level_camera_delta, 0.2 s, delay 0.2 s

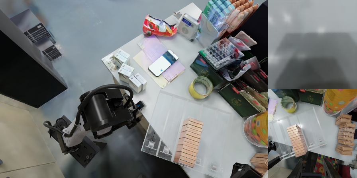R 266 452 -59, 28 88 39, 78 2 -62, 36. L 23 836 164, 63 65 42, 56 -1 -83, 50. Camera 1218, 0 95 32, 100 0 0

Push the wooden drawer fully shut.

R500500500500500500501 L516490513506502495499
